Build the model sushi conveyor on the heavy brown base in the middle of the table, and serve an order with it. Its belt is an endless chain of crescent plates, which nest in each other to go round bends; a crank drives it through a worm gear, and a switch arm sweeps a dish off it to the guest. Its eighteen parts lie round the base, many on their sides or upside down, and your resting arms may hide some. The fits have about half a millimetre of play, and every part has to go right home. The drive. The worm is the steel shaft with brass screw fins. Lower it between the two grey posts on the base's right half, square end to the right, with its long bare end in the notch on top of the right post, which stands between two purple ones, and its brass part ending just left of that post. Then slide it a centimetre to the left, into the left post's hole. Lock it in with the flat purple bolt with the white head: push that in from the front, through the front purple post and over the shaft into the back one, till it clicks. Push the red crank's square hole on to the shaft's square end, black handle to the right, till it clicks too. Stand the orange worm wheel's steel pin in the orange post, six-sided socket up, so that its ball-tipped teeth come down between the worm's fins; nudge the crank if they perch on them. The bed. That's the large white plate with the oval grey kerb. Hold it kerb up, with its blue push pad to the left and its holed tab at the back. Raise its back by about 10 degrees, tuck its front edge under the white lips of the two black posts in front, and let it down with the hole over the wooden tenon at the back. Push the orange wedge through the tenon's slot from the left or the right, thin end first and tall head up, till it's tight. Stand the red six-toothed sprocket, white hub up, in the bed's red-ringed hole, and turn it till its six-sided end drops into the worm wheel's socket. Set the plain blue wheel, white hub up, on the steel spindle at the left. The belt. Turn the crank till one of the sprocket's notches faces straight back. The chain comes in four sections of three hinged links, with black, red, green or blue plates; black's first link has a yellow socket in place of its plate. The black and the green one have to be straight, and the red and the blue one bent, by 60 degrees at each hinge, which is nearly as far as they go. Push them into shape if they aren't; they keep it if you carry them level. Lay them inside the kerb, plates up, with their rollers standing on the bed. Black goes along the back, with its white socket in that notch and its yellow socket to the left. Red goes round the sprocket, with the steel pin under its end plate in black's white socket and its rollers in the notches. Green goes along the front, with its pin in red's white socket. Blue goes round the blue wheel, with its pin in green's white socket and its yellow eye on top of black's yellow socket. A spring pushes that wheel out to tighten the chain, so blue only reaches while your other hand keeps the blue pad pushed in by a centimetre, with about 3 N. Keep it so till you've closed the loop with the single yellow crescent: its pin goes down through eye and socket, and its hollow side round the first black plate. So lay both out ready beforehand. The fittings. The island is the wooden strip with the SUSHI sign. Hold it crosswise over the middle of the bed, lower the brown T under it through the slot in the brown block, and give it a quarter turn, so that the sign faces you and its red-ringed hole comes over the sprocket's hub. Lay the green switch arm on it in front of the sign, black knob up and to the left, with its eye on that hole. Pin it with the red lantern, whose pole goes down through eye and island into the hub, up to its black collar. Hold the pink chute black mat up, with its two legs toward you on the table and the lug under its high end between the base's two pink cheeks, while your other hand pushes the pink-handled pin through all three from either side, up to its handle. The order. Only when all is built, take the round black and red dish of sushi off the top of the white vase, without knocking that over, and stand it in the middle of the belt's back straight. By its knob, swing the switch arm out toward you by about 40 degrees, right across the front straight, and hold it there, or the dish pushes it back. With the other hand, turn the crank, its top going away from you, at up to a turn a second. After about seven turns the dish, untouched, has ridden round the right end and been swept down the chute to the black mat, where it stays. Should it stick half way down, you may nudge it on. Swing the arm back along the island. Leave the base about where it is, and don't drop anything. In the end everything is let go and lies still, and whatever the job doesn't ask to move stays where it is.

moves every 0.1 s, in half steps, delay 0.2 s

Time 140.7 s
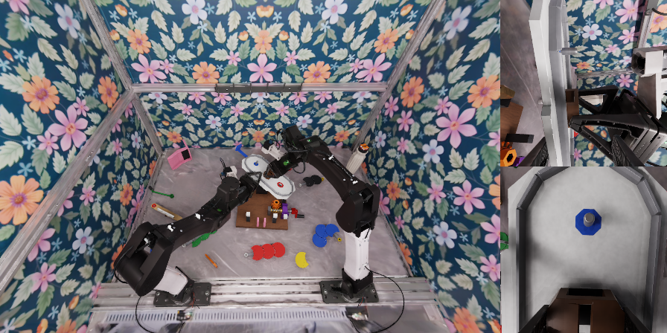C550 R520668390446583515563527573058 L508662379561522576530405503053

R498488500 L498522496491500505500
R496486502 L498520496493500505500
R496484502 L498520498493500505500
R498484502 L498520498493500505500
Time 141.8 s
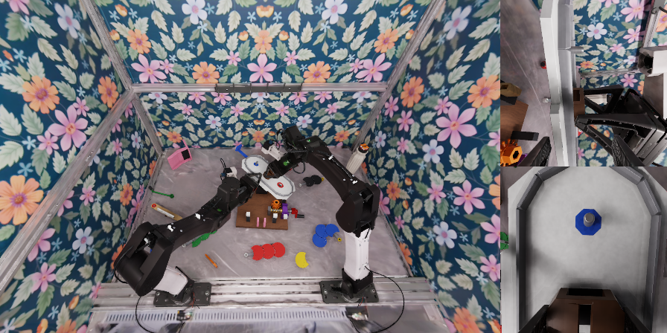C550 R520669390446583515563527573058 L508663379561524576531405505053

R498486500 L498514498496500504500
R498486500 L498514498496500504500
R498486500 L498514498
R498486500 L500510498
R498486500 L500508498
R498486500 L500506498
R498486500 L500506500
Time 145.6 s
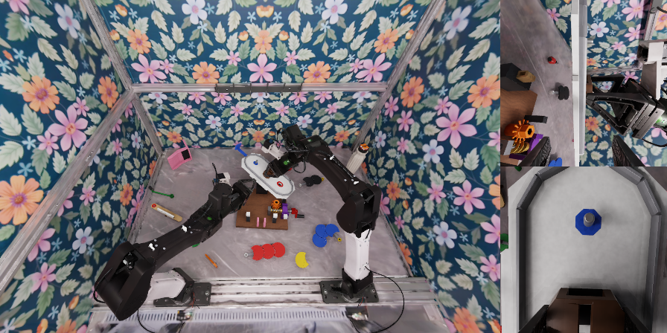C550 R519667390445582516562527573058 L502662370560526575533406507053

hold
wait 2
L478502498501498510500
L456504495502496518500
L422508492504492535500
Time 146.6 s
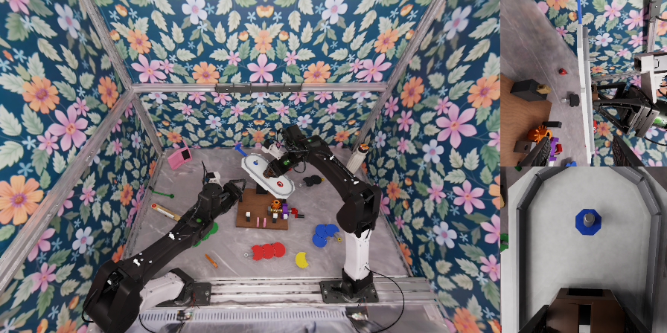C550 R519667390445582516562527574058 L487659369551532580548413504053

R476536445541436456490 L346546457483502601500
R481548436546426449490 L356534452475510600500
R488556440548426443490 L363528447469516597500
R498566460542438450490 L379526445464522589500
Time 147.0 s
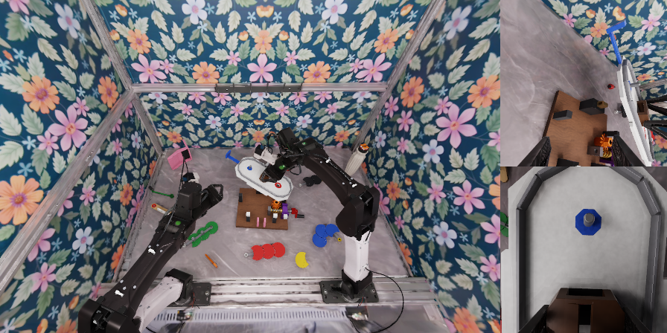C550 R513668381451586516539505592058 L462663365527552581581442511053

R507572477535452458490 L393526444459526580500
R515576494524474468490 L415522450459528566500
R518576502515488477490 L428520460460528556500
R515564506510496485490 L445516468465524542500
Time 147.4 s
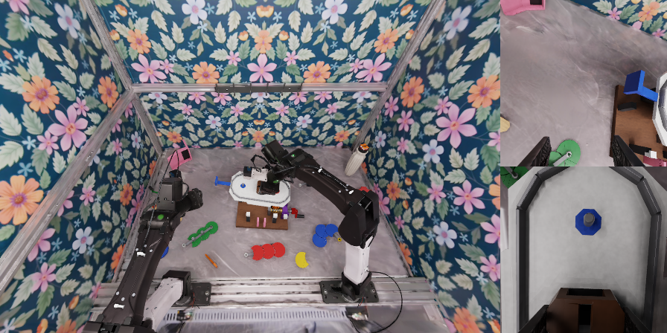C550 R510676374462590519510484598058 L443664359507571570597479511053

R511554505507500491490 L458510475472520533500
R510536505505502492490 L476504483482514520500
R510524503505502492490 L487502491489508513500
R512518501503502492490 L492500495493504507500
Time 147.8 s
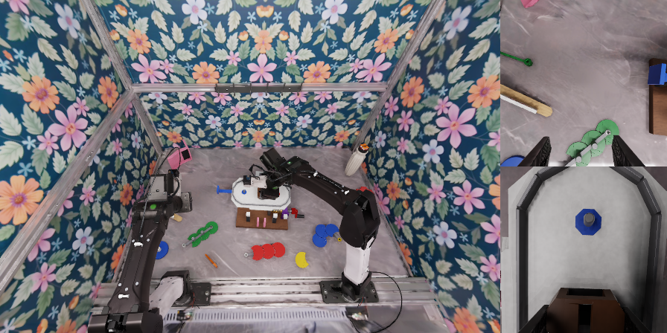C550 R511683374464591520507481598058 L436666355500580559600497503053

R514520500501504490490 L492498499496502504500
R517522496499504490490 L494496503
R517524496499504490490 L494494503
R517524496499504490490 L493494505
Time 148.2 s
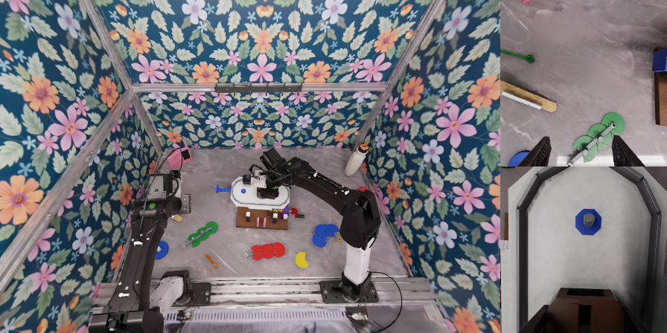C550 R510682375462590522507479598058 L435667354500582558600499501053

R517524496499504490490 L493492505
R517526494499504488490 L493492505
R517526494497504488490 L493492505
R515524494497502490490 L496494504
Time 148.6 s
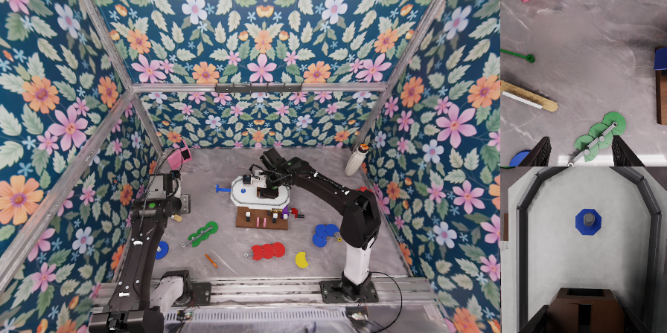C550 R511682375463590522507479597058 L435667354500582557600500500053

R511520495497502492490 L496494504
R511520495497502492490 L496494504
R511520493497502492490 L496496504
R511520495497502492490 L496496504
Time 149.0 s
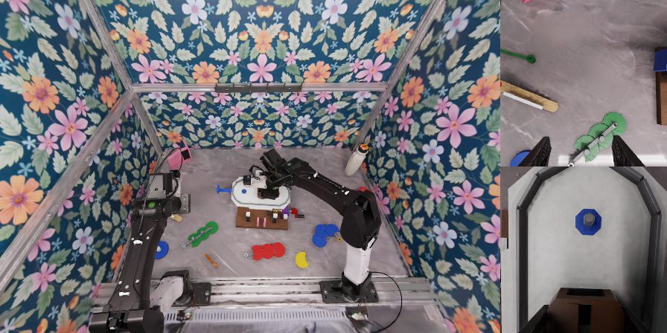C550 R511683375464590523507478597058 L435667354500582557600500500053

R511520495497502492490 L496496504
R511520493497502492490 L496496504
R511520495497502492490 L496496504
R511520495497502492490 L496496502
R511520493497502492490 L496498500
R511520495497502492490
R511520495497502492490
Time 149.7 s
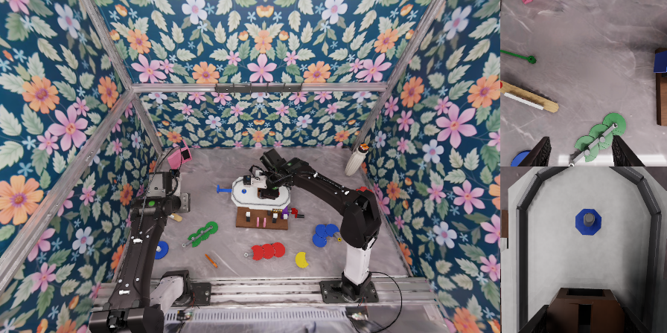C550 R511683375464590523507478597058 L435666355500582557600500501053

R511520495497502492490
R511520493497502492490
R511520493497502492490
R511520493497502492490
R509518493497502494490
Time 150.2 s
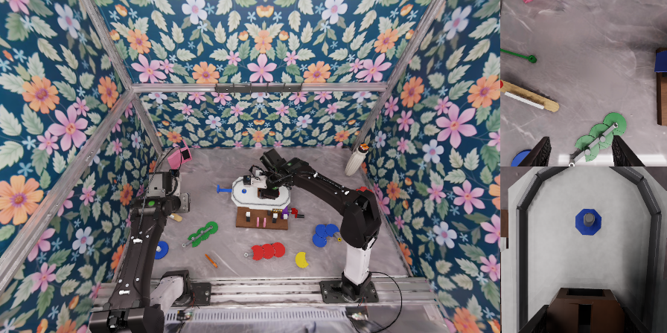C550 R511683375464590523507478597058 L435666354500582557600500501053

R509518493497502494490
R509518493497502494490
R509516493497502494490
R509516495497502494490
R509516495497502494490
R509516495497500494490
R509516495497500494490
R509516495497502494490
R509516495497502494490
R509516495497502494490
R509516493497502494490
R507516495497502494490
R505514494
R503510494496500496490
R505512494
R505512494
R507514495
R509516495497502494490
R509516495497502494490
R509516495497502494490
R509516495497502494490
R509516495497502494490
R509516495496502496490
R507516495496500496490
R507514493496500496490
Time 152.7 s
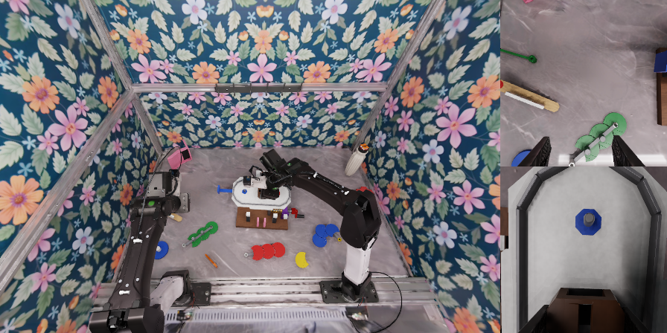C550 R511683375465591523507478597058 L435666354500582557600500501053

R507512495
R507512495
R507512495
R507512495
R505512494
R507512495
R504510496
R504508496
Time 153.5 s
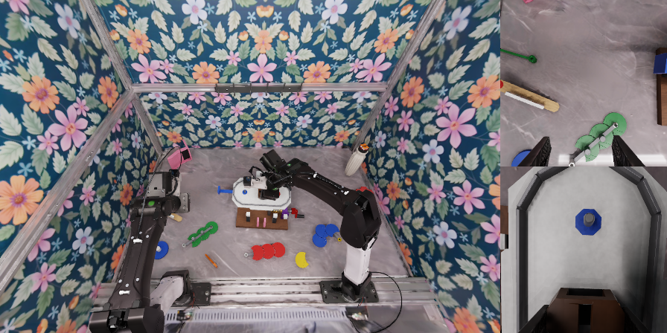C550 R512684375465591523507478597058 L435666354500582557600500501053

R504508496
R504508496
R504508496
R504508496
R504508496
R504508496
R504506498
R502504498
hold
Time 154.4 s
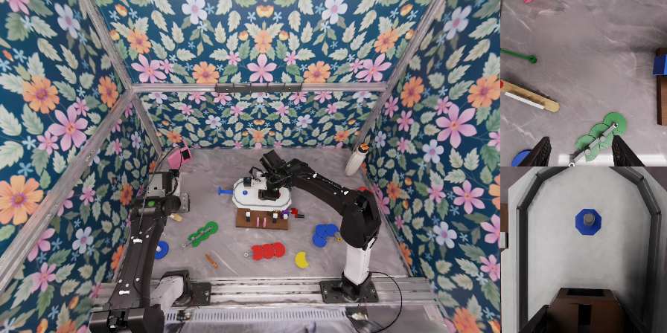C550 R512684374466591522507479597058 L435666354500582557600500501053

R502504498
hold
R502504498
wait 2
R500510498
R498518498
R498522498
R494520499
R492514499
R490516497
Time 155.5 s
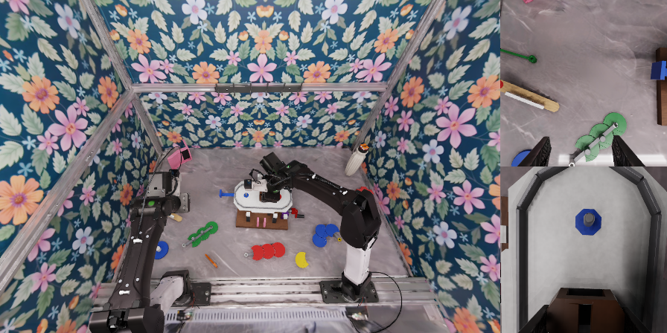C550 R513687373468592521506480598058 L435666354500582557600500501053

R492516497
R496508498
R498504500
hold
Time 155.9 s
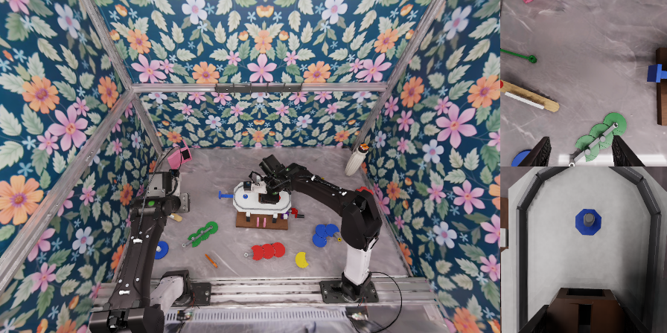C550 R512689373467592522506479598058 L435666354500582557600500501053

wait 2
R498504498
R498506496
R497508494
R497504494
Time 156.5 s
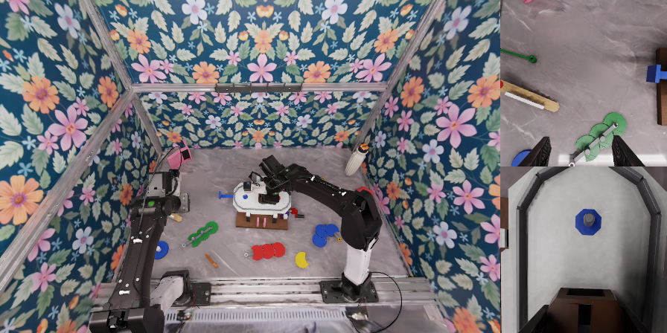C550 R512690372467592521506479598058 L435666354500582557600500501053

R495504489498502500490
R496506485
R497504488
R499506490
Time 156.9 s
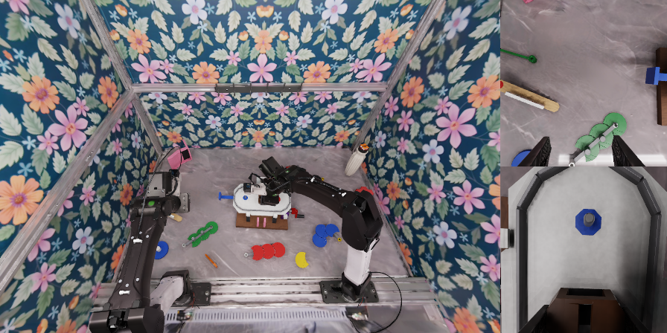C550 R512690372467592522507479598058 L435666354500582557600500501053

R499506492
R499504492
R499504492
R499504492
R499506492
R499504492
R499504492
R499504492
R499504492
R499504492
R499506492
R499512494490498501490
R498518496482498502490
R498522496476498501490
R496526498470498503490
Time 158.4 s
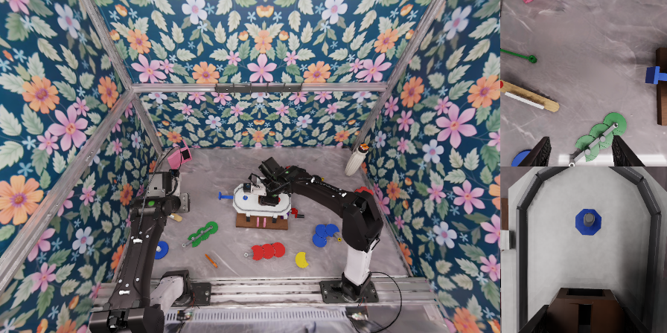C550 R512690371467592522508480598058 L435666354500582557600500501053

R502532496468498499490
R507538493468498497490
R513546489469500493490
R518552486469500489490
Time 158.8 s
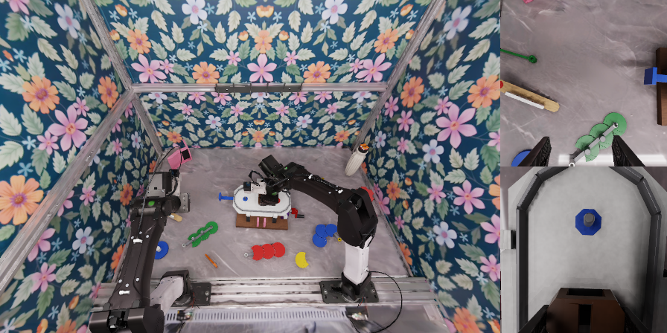C550 R512692371467593512508489599058 L435666354500582557600500501053

R520556484471500487490
R524560481471500485490
R524558482475500485490
R522556482477500485490
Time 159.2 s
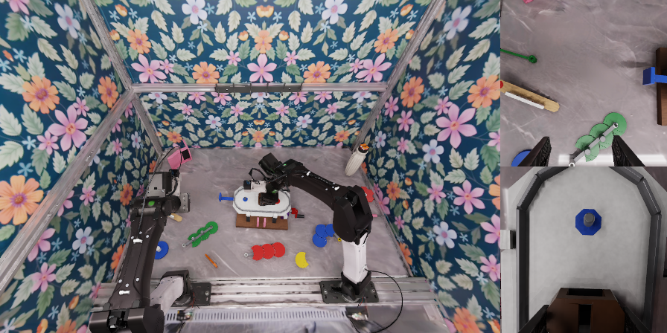C550 R512693372466594507508495600058 L435666354500582557600500501053

R513540489483500490490
R507524495489498495490
R502514498490498499490
R496504502494498501490
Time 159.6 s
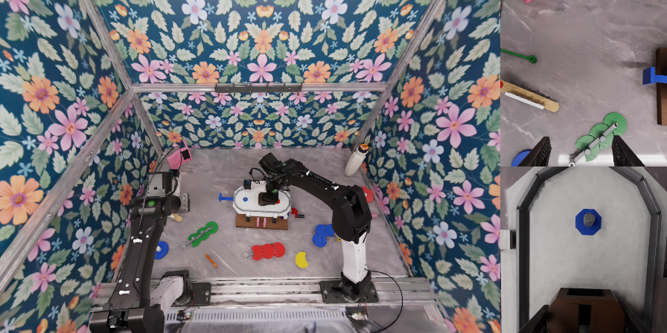C550 R512693372466594506507496600058 L435666354500582557600500501053

R498504502492498501490
R498506500492498501490
R498506500492498501490
R498506500492498501490
R498506500492498501490
R498506500492498501490
R498506500492498501490
R498506500492498501490
R498504500494500501490
hold
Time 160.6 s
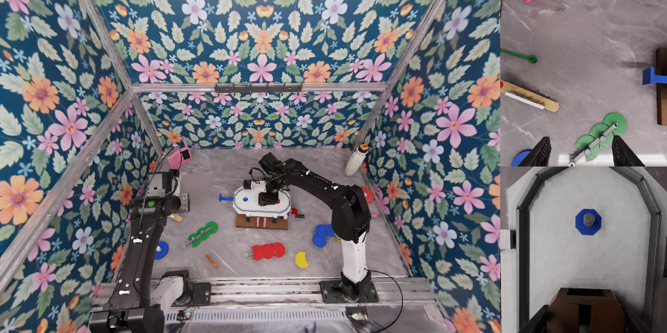C550 R512693372466594504507498600058 L435666354500582557600500501053

hold
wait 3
R498500500
R498500500500500500525
R498500500500500500525
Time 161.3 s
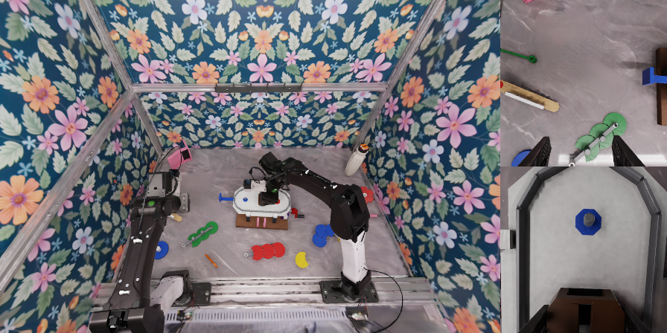C550 R512693372466594503507499600058 L435666354500582557600500501053

R500502500502500500518
R506510499
R508512499
R510512499
